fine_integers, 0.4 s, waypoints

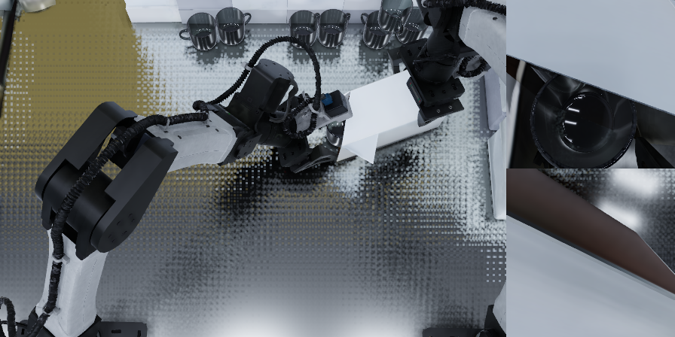R 399 -214 63, -4 8 -100, -94 -35 1, 86. L 347 -73 17, 13 -77 -62, -98 -20 4, 69. Camera -9 16 852, 34 4 -94, 2 -100 -4
39882,-21389,6301,-25448,17636,1218,8641,34659,-7318,1703,18731,-15071,8709,6901

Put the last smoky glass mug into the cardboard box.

39898,-21453,6311,-25423,17620,1259,8111,33284,-563,7919,18362,-15070,9200,7592
